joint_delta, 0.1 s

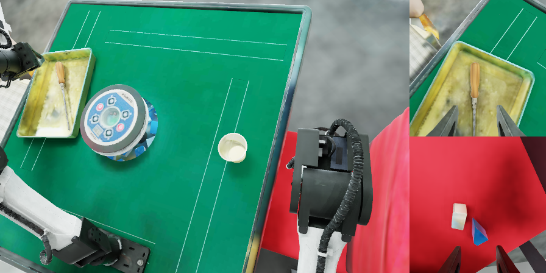R joints 7 144 57 -11 4 48, 273 -208 70, -13 -8 -99, -65 -75 15, 39. L joints 44 122 106 -40 4 6, 406 600 413, 46 34 -82, 60 -80 0, 45. Camera 173 -168 956, 22 34 -91, 29 -92 -27

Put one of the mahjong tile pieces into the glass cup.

R497516519551477510499 L501489494488500495499
